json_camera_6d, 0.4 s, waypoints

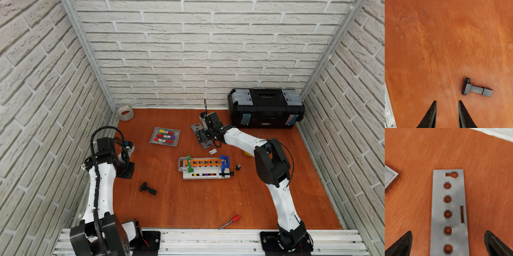R 68 29 1045, -27 2 96, 91 -32 26, 86. L -280 187 822, 6 30 95, 98 15 -11, 25. Camera 895, 1 -62 -78
{"right": {"position": [0.068, 0.029, 1.045], "rotation": [-0.313, -0.947, -0.073, 0.909, -0.321, 0.265], "gripper": 0.086}, "left": {"position": [-0.280, 0.187, 0.822], "rotation": [0.179, -0.941, 0.286, 0.982, 0.153, -0.111], "gripper": 0.025}}

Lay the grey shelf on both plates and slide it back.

{"right": {"position": [0.058, 0.044, 1.095], "rotation": [-0.318, -0.945, -0.074, 0.907, -0.327, 0.267], "gripper": 0.086}, "left": {"position": [-0.280, 0.187, 0.823], "rotation": [0.177, -0.941, 0.288, 0.982, 0.151, -0.110], "gripper": 0.026}}
